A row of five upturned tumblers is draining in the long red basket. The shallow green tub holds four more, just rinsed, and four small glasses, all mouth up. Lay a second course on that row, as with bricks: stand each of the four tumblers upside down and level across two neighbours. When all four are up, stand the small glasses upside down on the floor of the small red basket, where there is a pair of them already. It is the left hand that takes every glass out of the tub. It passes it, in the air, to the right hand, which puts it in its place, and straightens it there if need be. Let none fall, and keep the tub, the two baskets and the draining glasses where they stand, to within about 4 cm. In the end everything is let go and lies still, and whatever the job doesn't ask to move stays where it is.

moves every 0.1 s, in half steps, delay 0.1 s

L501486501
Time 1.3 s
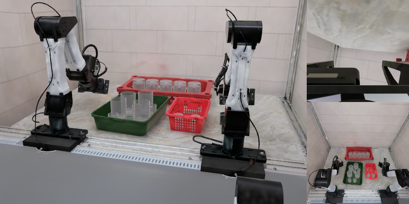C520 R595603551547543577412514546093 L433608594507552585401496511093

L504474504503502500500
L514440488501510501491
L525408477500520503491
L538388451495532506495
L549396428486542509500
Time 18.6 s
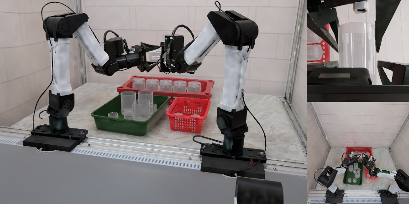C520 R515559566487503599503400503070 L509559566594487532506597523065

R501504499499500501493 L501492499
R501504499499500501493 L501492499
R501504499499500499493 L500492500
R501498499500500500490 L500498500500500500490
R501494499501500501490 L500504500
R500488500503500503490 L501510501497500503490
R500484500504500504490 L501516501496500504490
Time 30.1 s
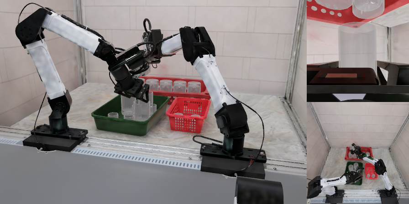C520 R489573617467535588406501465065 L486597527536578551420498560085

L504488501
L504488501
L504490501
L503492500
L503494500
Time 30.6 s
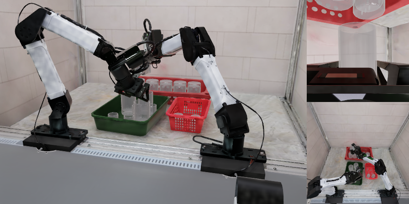C520 R489574617468535588406501465065 L486596527537577552419498559085

L503494500
R501488499503500503490 L500506500499502501500
R503478500506500503490 L497518500499502504500
R510482501507502504490 L499534504497502506500
R517484502507504504490 L502550507497504506500
R516518501503506503490 L502568513496504507500
R511554500 L503578514495504506500
R506564497 L510572515494504503500
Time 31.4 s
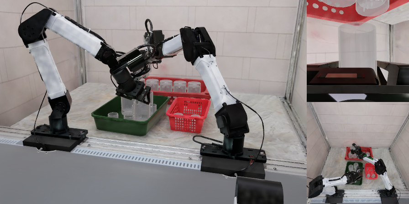C520 R491574618468532589406501466065 L487601529536577552419498559085

R504568498497502500490 L515566514494506500500
R503562500 L513552510497506500500
R501554499 L509542505497506500500
R503536497 L506530500496506502500
R504524496 L499524499496504502500
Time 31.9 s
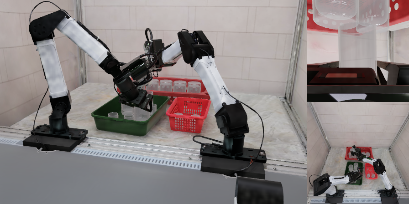C520 R491583618468532589406500466065 L490609532537577552419499559085

R503518494 L497518497
R500512494 L496512496497502503500
R498508493497500497490 L494514497
R497502492 L494514497
R497504492499500499518 L494514497497502503473
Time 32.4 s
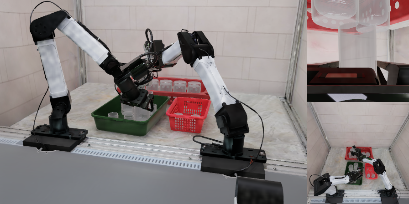C520 R491583619468531589406500466065 L491609532538576552419500559085

R498504493499500499518 L494514497496502504473
R498506493497500497513 L493514496496502504486
R498516490493500496500 L493514496496502504492
R500520489491500495500 L493516496496502504492
R500520489491500495500 L493516496496502504492
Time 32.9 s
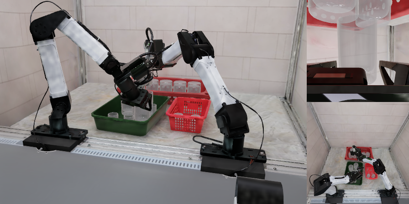C520 R491581619467527590406500466082 L491609532538576552419500559065

R501528484489500495500 L504496501500502497490
R504536482487500493500 L514476508504500490490
R510516460486500492500 L510450504505500489490
R518496440486500492500 L507424501504498487490
R523452423487500493500 L507388501501496482490
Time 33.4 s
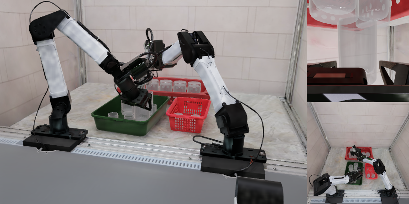C520 R491582618468529590406500466082 L490607532539576552419501559065

R529398420491502495500 L510368504498496479490
R524372437494502500500 L520374511494492472490
R517378450493502502500 L530392515491490469490
R524440451483500509500 L542430523486488465490
R534492450474500513500 L553454528483486459490
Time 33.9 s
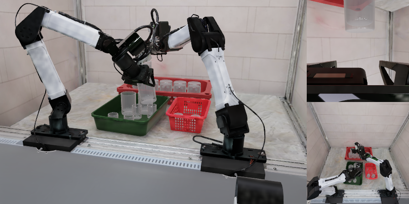C520 R496557609467523592406498467082 L495584534549568554418515555065

R551530435468498525500 L558476532483486454490
R562542426466500534500 L566482535482486447490
R569538424469500542511 L570470536484488438490
R566518425475502550511 L570462539485490434490
R559508423479500554506 L566454541488492431490
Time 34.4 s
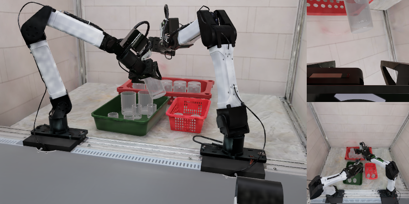C520 R505557600464527589407480469087 L502582540556563553418536544065

R556504423480500556500 L565446542490492430490
R556504423480500556500 L561436544492494427490
R557508425480500556500 L556428542494496425490
R559512423480500556500 L548422543495498424490
R557514422479500554500 L541416541496498422490
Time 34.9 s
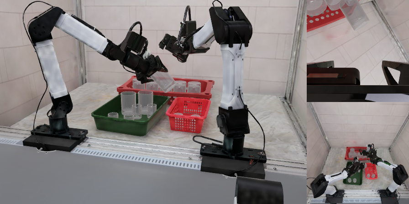C520 R520556587458520589421445475092 L510578549570545555433566532065

R556514423479500554500 L534412540499502422490
R556514423478498556500 L525406537501504424490
R556518423478498556500 L515402534502506422490
R556524423478498556500 L507396531505506422490
R547530427475498556500 L498394526508510422490
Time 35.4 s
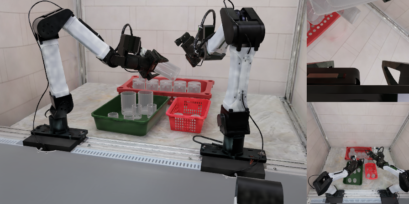C520 R534555575455511589444419482092 L513570558579521558458587525065

R543534431472498556500 L489394520511512422490
R518540449469500556500 L479392513513514425490
R498546465469502556500 L472392506516516427490
R473554480468502555500 L472398498518516437490
R463560487466504553500 L476408491518516446490
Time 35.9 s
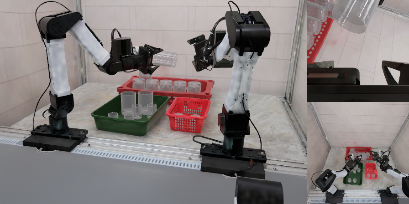C520 R541556566455503589475404491092 L510561566581494559490597524065

R460558493470504543500 L485434483516514463490
R470560497471506533500 L494460483511512477490
R484554496475508521500 L500490486505508491490
R493550493479508510500 L503510491501508499490
R496550493482506505500 L505520494499506504490
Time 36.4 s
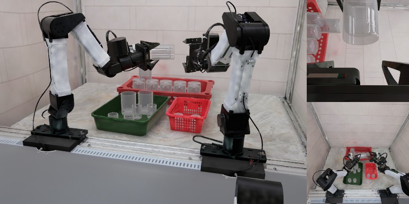C520 R534557566454499589498400498092 L509556566581482557503597525065

R498544493486504500500 L504514493500506503490
R497538492487502499500 L503504491503506500490
R497534492489500497500 L501494490506506497490
R497534492489500497500 L501490490507506496490
R497530492490500496500 L501490490507506496490
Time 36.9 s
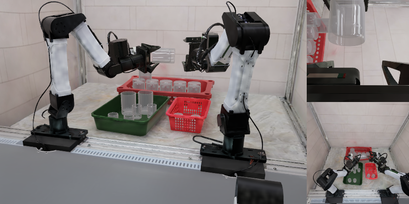C520 R534556566456497590501400497092 L509559566581487557500597522065

R497526492493500496500 L501490490507506496490
R495520490493500496500 L501488490507506496490
R495520490493500496500 L500488492508506494490
R497524492493500496500 L501486490508506494490
R497524492493500496500 L501486490508506494490
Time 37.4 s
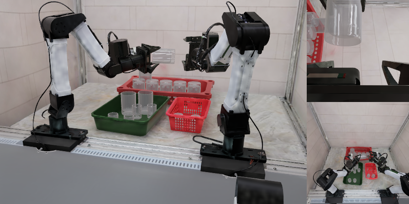C520 R534555566456496589501400496092 L509560566581488557499598522065

R497526492490500496500 L500484489508506494490
R497530492490500496500 L500484489507506493490
R497530492489500495500 L500484489507506493490
R497530492489500495500 L500484489508506494490
R497530492489500495500 L500484489508506494490
R497530492489500495500 L500484489507506493490
R497530492489500495500 L500484489507506493490
R497530492490500496500 L500484489508506494490
R497528492490500496500 L500484489508506494490
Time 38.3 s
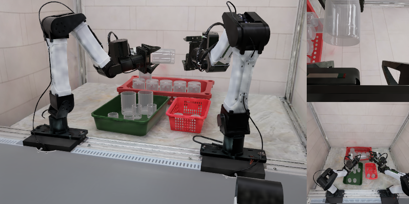C520 R534554566455496589501400496092 L509560566581488557499598522065

R497526494493500496500 L500484489508506494490
R498524496493500496500 L500484489507506493490
R500522494494500497500 L500484489508506494490
R500522494494500497500 L500484492507506493490
R498520496494500497500 L500482492508506491490
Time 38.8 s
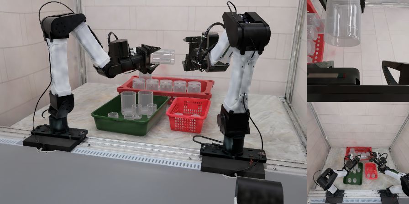C520 R534555566455497589501400497092 L509561566581489557499598522065

R498520496494500497500 L500482492508506491490
R498520496494500497500 L500482492508504491490
R498520496 L500480492508504491490
R498520496 L498478493508504491490
R501518496 L498478493508504491490
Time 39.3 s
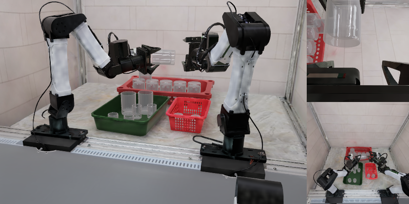C520 R534556566455498589501400498092 L509561566582489557498598521065

R500514497 L498478493508504491490
R500514497 L498478493508504491490
R500514497 L498478493508504491490
R500514497 L498478493508504491490
R500514497 L498484496507504493490
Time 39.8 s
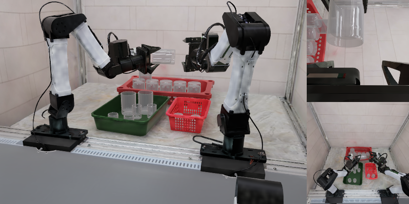C520 R534556566455498589501400498092 L509560566582487556500597523065

R500512497 L497488497504502496490
R500512497 L499494499
R500512497 L497496500
R500510497 L497496500
R500510497 L497496500
R500508497 L497494500
R500508497 L497494500
R500508497 L499494501
R500508497 L499494501
R500506497 L499494501
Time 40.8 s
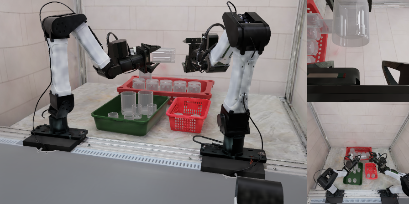C520 R534557565455499589500400499092 L509559565583485554502597524065

R500506497 L499494501
L499494501
L499494501
L500496500
hold
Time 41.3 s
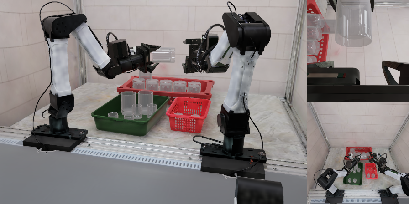C520 R534557565455500589500400499092 L509559565582484554502597524065

hold
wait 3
R500502497
R500506492499502501500
R497510486496502502500
R495510485
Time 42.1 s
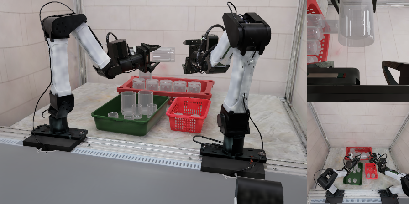C520 R534558564455500589500400500092 L509558565582484554503597525065

R479502496
R461496510499502504500
R445494514
R445492520
R457490522502506504500
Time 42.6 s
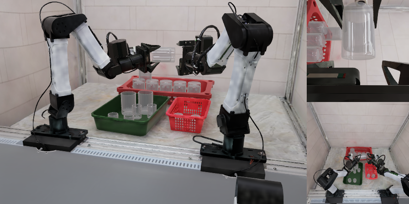C520 R526559562454501589499400501092 L509558565582484554503597525065

R475490521502506504500
R481490520502506504500
R481486520503506506500
R476484519503504506500
R478486518503502506500
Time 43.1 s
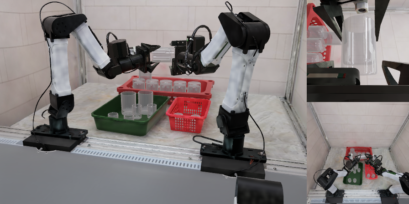C520 R519559563455502589499400501092 L509558565582484554503597525065

R482486516503502506500
R486486517503502506500
R488484516503502506500
R489484514503502506500
R492488512
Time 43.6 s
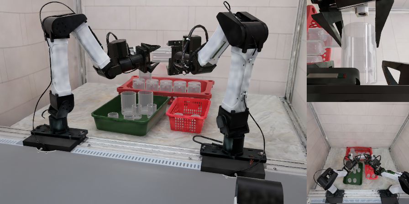C520 R517559563456502590499400501092 L509558565582484554503597525065

R495494509501500501500
R497496511
R497494511
R497494511
R497494511
R496494510
R496496510
R496496510
R496496510
R496494510
R496494510
R497494509
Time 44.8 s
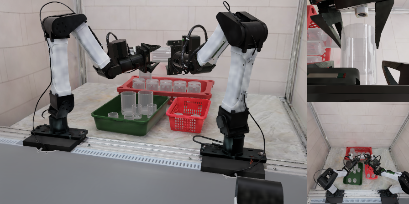C520 R516559563456502590499400501092 L509558565582484554503597525065

R499494507
R499494507
R499492507
R500492506
R497492506
R500494506
R500494506
R500494506
R500494506
R500494506503500503465
R497494506501498501465
R497494503501498501481
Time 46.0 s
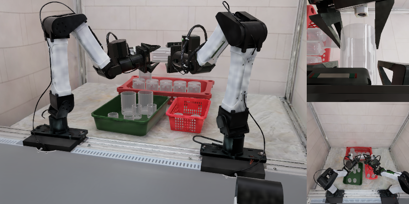C520 R516559564456501590499400501070 L509558565582484554503597525065

R497496503500498503493
R497496503500498503493
R497496503500498503493
R497492500501500501490 L500504500
R496488499 L500510500497500503490
R499484499504500501490 L501516501
R500480497 L501522501495500506490
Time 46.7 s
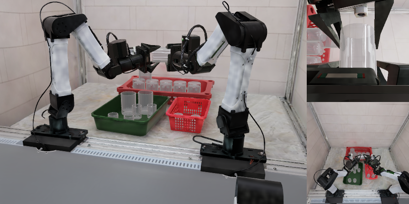C520 R516559564456501590499400501065 L509558565582484554503597525065

R500478497 L501524501495500506490
R500480497 L501522501496500507490
R500480497 L501522501496500507490
R500478497 L501524501496500507490
R500478497 L501522501496500507490
R500480497 L501522501496500507490
R500478497 L501522501496500507490
R500478497 L501522501496500507490
R500478497 L501522501496500507490
R500480497 L501522501496500507490
R500478497 L501522501496500507490
R500478497 L501522501496500507490
R500478497506500503490 L501520501497500506490
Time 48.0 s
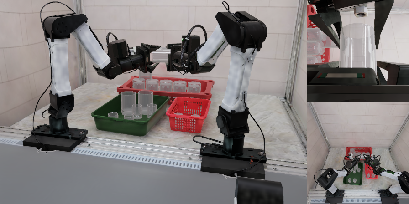C520 R516559564456502590499400501065 L509559565582484554503597524065

R500478497506500503490 L500520500497500506490
R500478497506500503490 L500518500497500506490
R500476497507500504490 L500518500497500506490
R500476497506500503490 L500518500497500506490
R500476497506500503490 L500518500497500506490
R500476497507500504490 L500518500497500506490
R500476497507500504490 L500518500497500506490
R500476497507500504490 L500518500497500506490
R500476497507500504490 L500516500497500506490
R500476497507500504490 L500516500497500506490
R500476497507500504490 L500516500497500506490
R500476497506500503490 L500516500497500506490
R501466499510498507490 L499530499495500511528
R503458500514498508490 L494546497491502516528
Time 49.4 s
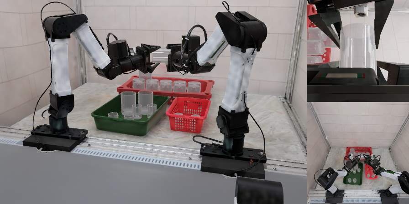C520 R516560564456502590499400502065 L509559565582485554502597524070

R517462497513496507490 L473540499488502513518
R529466492512496508490 L452518501490502505500
R537466493513496504490 L439516503492502506500
R545466496513500501490 L437516506495500506500
R531464510520496491490 L452520501502508513500
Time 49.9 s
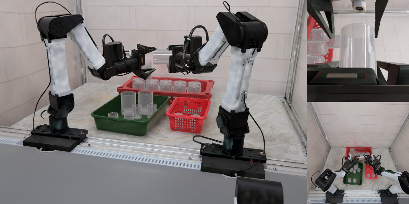C520 R518561564454504589498400504065 L503564565584491553496597522092

R513466524524492481490 L464524494508514518500
R498482531523484467490 L475512482518526522491
R488492539523480455490 L477502475526532522491
R490506540523478450490 L478496474532536525495
R490516537521478446490 L481496474533538526500
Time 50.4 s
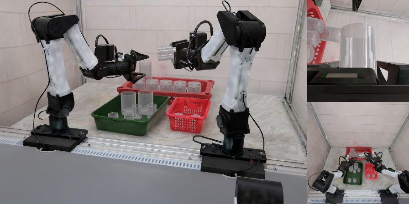C520 R521557568451501587487401494065 L495572567587502549483595526084

R490526537518478443490 L484496471535538527500
R490528537517478444490 L484494474536540529500
R490528537517478444490 L485492475538540527500
R491530536517478444490 L482492475538540527500
R492532534515478443490 L479498472536540529500
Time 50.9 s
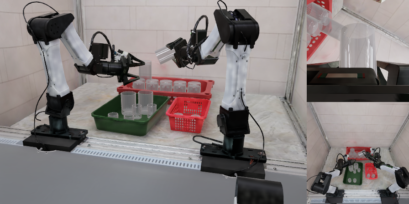C520 R520558577442508581456413477065 L489578565594516530471583548084

R492536534515478443490 L478504471535538530500
R494536536515478443490 L477506472533538529500
R495540537514478444490 L477510472532538530500
R497542535514478444490 L475516474531536532500
R498542534514478444490 L474522475529536533500
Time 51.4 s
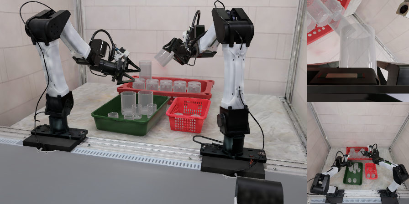C520 R518559584437519575434435462065 L484583562594533514467565569084

R498544534513478446490 L470530477528534535500
R498544534513478446490 L467534480526532536500
R500544538511482445490 L467534480526532536500
R501548540510484443490 L467532480528530537500
R487550551510484443490 L467530483529530539500
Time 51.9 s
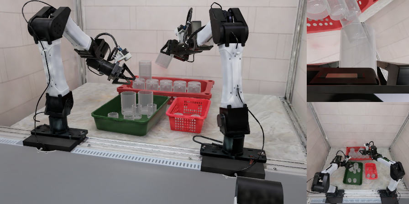C520 R517561592437531571423465448065 L478589560586551503471544585084

R475552562510482443490 L466532484529530539500
R467556570508484447490 L467530485528530537500
R461558565506484453490 L471526487525528535500
R465558549502486463490 L477520489521522528500
R474552542499490472490 L479516494519520526500
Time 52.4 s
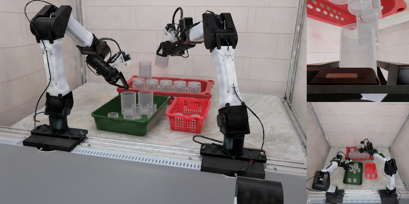C520 R511564607443542571421495439065 L472596558573569499481522596084

R483548536495494479490 L481514493518518525500
R487540532495496485490 L484508496516516521500
R489540517493496490490 L487502499512512517500
R493544504490498496490 L492498500510508512500
R496546499489498497490 L500488508509502505500
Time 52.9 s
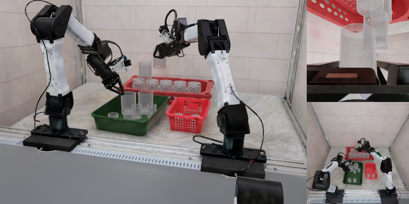C520 R509567613446546570423505437065 L468600556563578498490510599084

R496542499489498500490 L505482513508500500500
R496544499489498500490 L509476517508498497500
R496546499489498500490 L510472521511496494500
R497546500489498500490 L512468525513494493500
R499548499489498500490 L512466525513494493500
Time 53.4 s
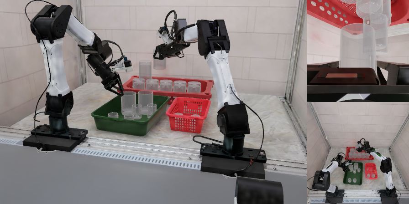C520 R509568613446548569423505437065 L467600557561579500492507599084

R497546497489498500490 L512468519510494493500
R497544497489498500490 L510468515508496494500
R497544497489498500490 L509470514507496493500
R497544497489498500490 L509470514507496493500
R499542499489498500490 L509470514505494494500
R499542499489498500490 L509470511505496494500
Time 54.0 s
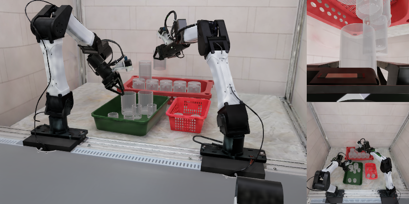C520 R509569613446548569423504437065 L468600558562579501492504600084

R497538497489498500490 L510470510505496494500
R497528497493498502490 L509470511505496494500
R499522499 L509470511505496494500
R497518500 L509470511505496494500
R496518499 L509470511505496494500
